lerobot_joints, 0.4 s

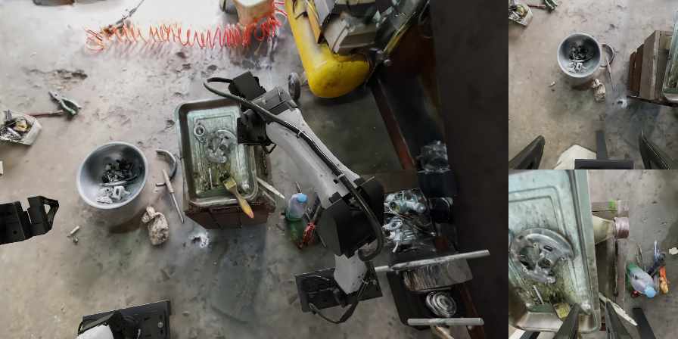R joints 22 119 111 -68 1 29, 425 -119 468, 22 8 -97, -11 -99 -11, 23. L joints 13 77 99 -85 6 12, 275 338 643, 48 1 -88, 0 -100 -1, 92. Camera 109 -66 1156, 31 -6 -95, -18 -98 0
{"right_j1.pos": 21.8, "right_j2.pos": 119.4, "right_j3.pos": 110.9, "right_j4.pos": -68.2, "right_j5.pos": 1.2, "right_j6.pos": 29.4, "right_grip.pos": 25, "left_j1.pos": 13.4, "left_j2.pos": 77.0, "left_j3.pos": 99.5, "left_j4.pos": -84.5, "left_j5.pos": 6.3, "left_j6.pos": 12.2, "left_grip.pos": 100}

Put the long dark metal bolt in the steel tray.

{"right_j1.pos": 16.5, "right_j2.pos": 114.4, "right_j3.pos": 92.6, "right_j4.pos": -53.6, "right_j5.pos": -2.6, "right_j6.pos": 23.4, "right_grip.pos": 26, "left_j1.pos": 13.4, "left_j2.pos": 77.0, "left_j3.pos": 99.5, "left_j4.pos": -84.5, "left_j5.pos": 6.3, "left_j6.pos": 12.2, "left_grip.pos": 100}
